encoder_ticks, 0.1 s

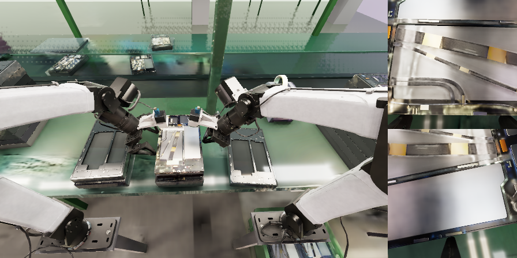R joints 31 89 59 -39 -26 -44, 255 -71 101, 6 54 -84, 98 -17 -4, 0. L joints -23 91 61 -47 31 62, 257 108 100, -2 -55 -83, -100 -1 3, 94. Camera -71 -17 557, 64 -3 -77, -3 -100 1
2397,3057,2718,1609,1756,1551,0,1792,3080,2741,1511,2406,2757,94

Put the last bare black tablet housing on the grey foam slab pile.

2388,3037,2751,1538,1814,1537,0,1798,3059,2768,1427,2326,2757,94
